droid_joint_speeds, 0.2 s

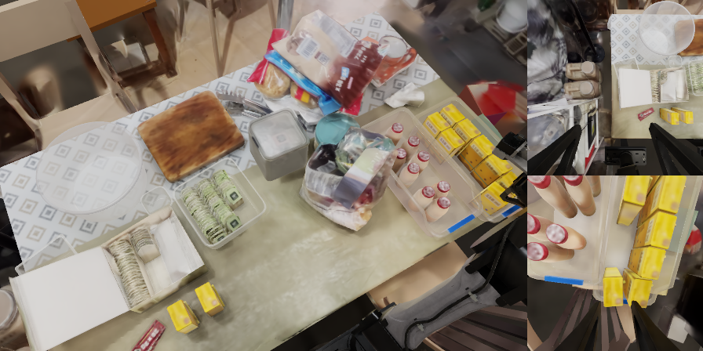R joints -83 120 108 -73 -17 -94, 105 -654 117, 31 -3 -95, 19 -98 9, 42. L joints 13 78 100 -84 6 12, 280 291 306, 47 1 -88, 1 -100 -1, 92. Camera 76 -56 828, 38 -21 -90, -48 -88 0

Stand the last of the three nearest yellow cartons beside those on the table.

[0.00, 0.01, 0.03, -0.03, 0.00, -0.01, 0.55, 0.00, 0.00, 0.00, 0.00, 0.00, 0.00, 0.00]
